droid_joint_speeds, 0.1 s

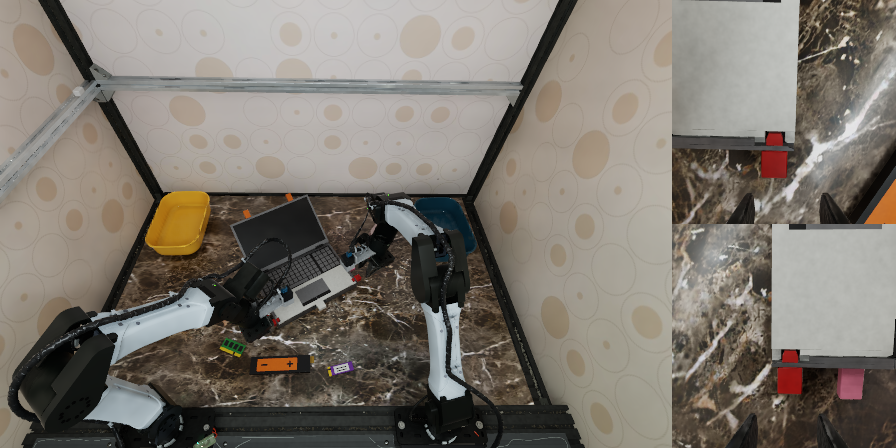R joints 13 131 108 -74 -19 -110, 390 -160 54, -19 29 -94, 85 53 -1, 36. L joints -38 84 45 -33 7 20, 223 109 56, 18 -28 -94, -85 -53 0, 37. Camera -129 -50 875, 65 -2 -76, -1 -100 2

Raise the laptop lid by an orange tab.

[0.05, 0.05, -0.30, 0.31, -0.01, 0.13, 0.62, 0.00, 0.29, -0.07, 0.35, 0.02, 0.03, 0.59]
